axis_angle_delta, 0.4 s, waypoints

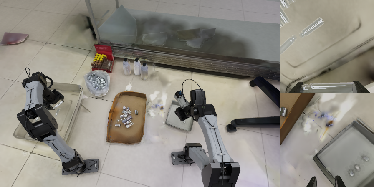R 222 -267 164, 41 31 -86, 41 -91 -13, 26. L 351 452 134, 2 -1 -100, 71 -71 2, 65. Camera -143 -40 989, 52 -2 -85, -8 -100 -2

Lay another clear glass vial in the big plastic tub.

right position: 0.0 0.0 0.0; rotation: 0.65 -0.69 0.33 0.1; gripper: 2.7
left position: 0.5 2.8 -6.6; rotation: -0.01 0.06 1.00 21.5; gripper: 5.8
